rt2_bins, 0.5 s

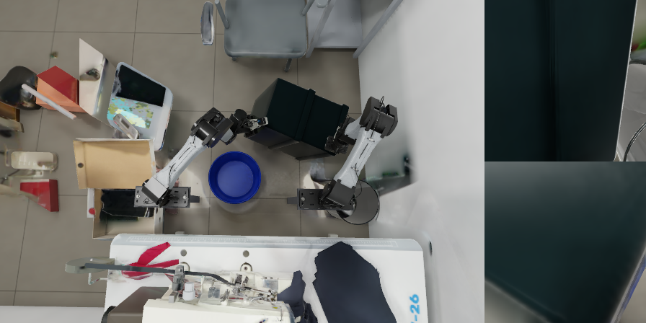R -373 85 472, -29 81 -52, 96 24 -16, 41. L -262 456 427, 3 10 -99, 31 94 11, 0. Camera 18 -6 1705, -16 0 -99, -2 100 0

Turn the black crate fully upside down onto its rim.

0 132 138 133 126 131 128 142 131 138 126 127 130 129 255
